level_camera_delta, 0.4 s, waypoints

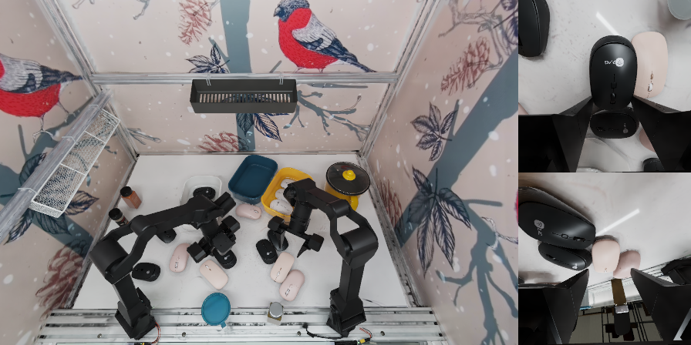R 104 807 341, -22 85 -48, 86 -6 -50, 63. L -147 829 358, 10 99 -9, -72 0 -69, 53. Camera 878, 0 76 65, 100 0 0

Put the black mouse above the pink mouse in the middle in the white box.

R500500500500500500501 L470426578514537506493
